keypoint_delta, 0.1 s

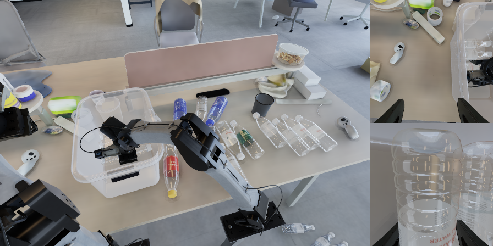R -261 684 446, -35 89 29, -31 -40 86, 69. L -439 380 317, -17 84 52, 95 0 32, 70. Camera 719, 0 74 67, 100 0 0

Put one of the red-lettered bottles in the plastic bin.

R500497498500500500498494507 L500500500504500501496500499
